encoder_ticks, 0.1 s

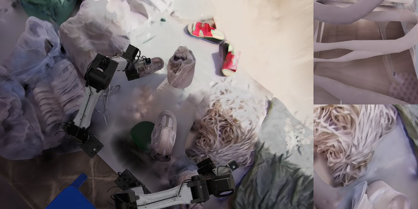R joints -34 83 72 -52 -9 -18, 303 -354 431, 46 -12 -88, -25 -97 0, 94. L joints 16 149 82 -9 4 47, 441 293 69, 25 0 -97, -51 -85 -13, 94. Camera 178 -137 1647, 13 12 -98, 70 -72 0
1657,2989,2864,1454,1944,1847,94,2229,3742,2982,1941,2094,2584,94

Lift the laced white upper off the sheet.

1657,2989,2864,1454,1944,1847,95,2224,3767,2999,1962,2094,2577,94
